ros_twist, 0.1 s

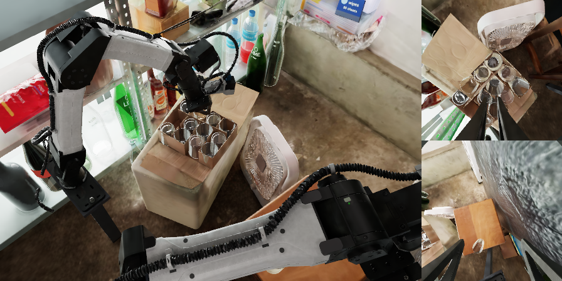R 286 -391 410, 50 -22 -83, -42 -91 -1, 94. L 409 150 161, 30 -17 -94, -53 -85 -1, 17. Camera -32 -327 960, 39 40 -83, 72 -69 0

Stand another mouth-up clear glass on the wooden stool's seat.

right_twist: {linear: {x: 0.000, y: 0.000, z: 0.000}, angular: {x: 0.00, y: 0.00, z: 0.00}}
right_gripper: {position: 0.094}
left_twist: {linear: {x: 0.019, y: 0.059, z: -0.048}, angular: {x: 0.02, y: 0.01, z: 0.09}}
left_gripper: {position: 0.018}
